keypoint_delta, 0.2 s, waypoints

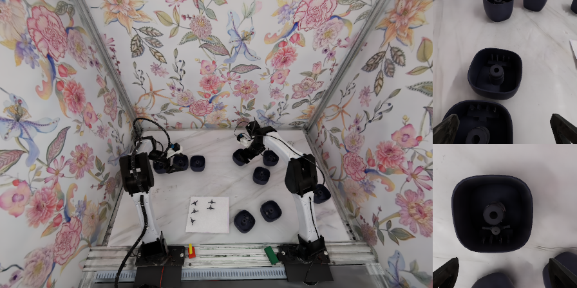R 185 829 594, -13 98 17, 76 -2 65, 95. L -190 824 554, 83 56 9, 15 -7 -99, 96. Camera 910, 0 77 64, 100 0 0

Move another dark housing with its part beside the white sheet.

R496495501490495495494501504 L559475442519492541486470543
